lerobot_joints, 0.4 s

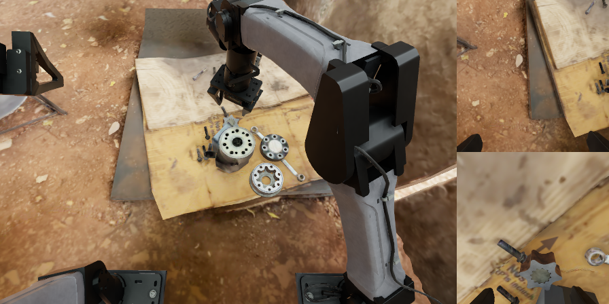R joints 28 135 123 -73 -3 54, 417 -2 80, 5 10 -99, -43 -90 -11, 66. L joints 13 76 99 -84 7 11, 274 285 321, 48 0 -88, 1 -100 0, 92. Camera 56 0 547, 44 2 -90, 1 -100 -1
{"right_j1.pos": 28.3, "right_j2.pos": 134.6, "right_j3.pos": 122.9, "right_j4.pos": -72.7, "right_j5.pos": -2.8, "right_j6.pos": 53.7, "right_grip.pos": 72, "left_j1.pos": 12.9, "left_j2.pos": 75.8, "left_j3.pos": 98.6, "left_j4.pos": -83.8, "left_j5.pos": 6.8, "left_j6.pos": 10.9, "left_grip.pos": 100}

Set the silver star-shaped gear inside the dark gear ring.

{"right_j1.pos": 28.4, "right_j2.pos": 135.9, "right_j3.pos": 124.8, "right_j4.pos": -76.0, "right_j5.pos": -4.5, "right_j6.pos": 54.6, "right_grip.pos": 72, "left_j1.pos": 12.9, "left_j2.pos": 75.8, "left_j3.pos": 98.6, "left_j4.pos": -83.8, "left_j5.pos": 6.8, "left_j6.pos": 10.9, "left_grip.pos": 100}
